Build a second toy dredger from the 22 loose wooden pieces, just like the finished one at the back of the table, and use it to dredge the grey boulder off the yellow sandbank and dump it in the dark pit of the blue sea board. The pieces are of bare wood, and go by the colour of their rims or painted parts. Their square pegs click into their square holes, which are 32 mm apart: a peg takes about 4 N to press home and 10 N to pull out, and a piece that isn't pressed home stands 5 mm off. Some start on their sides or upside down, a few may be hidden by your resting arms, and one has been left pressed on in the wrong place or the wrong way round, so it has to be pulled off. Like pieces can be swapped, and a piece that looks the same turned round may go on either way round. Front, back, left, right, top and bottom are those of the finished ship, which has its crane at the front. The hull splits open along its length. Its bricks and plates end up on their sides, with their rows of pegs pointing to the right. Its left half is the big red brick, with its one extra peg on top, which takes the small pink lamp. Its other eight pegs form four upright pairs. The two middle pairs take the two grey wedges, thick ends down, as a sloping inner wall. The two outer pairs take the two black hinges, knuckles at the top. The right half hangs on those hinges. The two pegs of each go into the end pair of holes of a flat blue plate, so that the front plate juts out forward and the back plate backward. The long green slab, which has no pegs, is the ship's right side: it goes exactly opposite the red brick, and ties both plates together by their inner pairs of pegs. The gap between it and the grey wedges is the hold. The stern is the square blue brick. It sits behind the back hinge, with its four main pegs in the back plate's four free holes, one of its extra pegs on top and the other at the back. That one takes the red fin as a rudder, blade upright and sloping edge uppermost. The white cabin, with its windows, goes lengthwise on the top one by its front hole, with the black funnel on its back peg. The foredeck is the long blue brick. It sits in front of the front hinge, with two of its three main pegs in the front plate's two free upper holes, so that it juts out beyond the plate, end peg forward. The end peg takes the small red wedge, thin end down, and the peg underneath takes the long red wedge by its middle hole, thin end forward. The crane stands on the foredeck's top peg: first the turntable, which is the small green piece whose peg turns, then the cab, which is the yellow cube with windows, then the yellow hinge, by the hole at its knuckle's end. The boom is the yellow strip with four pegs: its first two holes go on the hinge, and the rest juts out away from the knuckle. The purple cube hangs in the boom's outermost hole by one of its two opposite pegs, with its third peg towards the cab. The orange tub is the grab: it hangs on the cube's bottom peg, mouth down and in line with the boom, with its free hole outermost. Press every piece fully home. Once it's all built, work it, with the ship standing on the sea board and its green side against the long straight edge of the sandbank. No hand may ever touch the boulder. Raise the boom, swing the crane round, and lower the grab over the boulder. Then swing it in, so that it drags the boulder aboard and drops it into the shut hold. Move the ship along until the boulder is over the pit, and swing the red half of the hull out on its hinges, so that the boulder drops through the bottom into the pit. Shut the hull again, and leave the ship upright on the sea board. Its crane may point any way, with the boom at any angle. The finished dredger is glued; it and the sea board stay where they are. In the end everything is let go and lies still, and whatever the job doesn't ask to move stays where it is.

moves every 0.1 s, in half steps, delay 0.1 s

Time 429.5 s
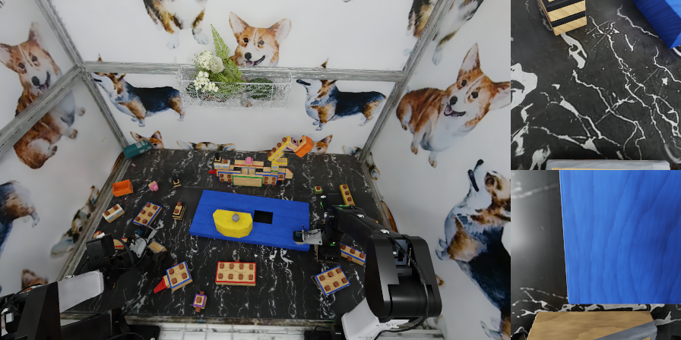C550 R566702329500600501509499600083 L419702331541563565585499447085

R501500497500500500460
R499500498500500500460
R500500500500500500460
R500500500500500500460
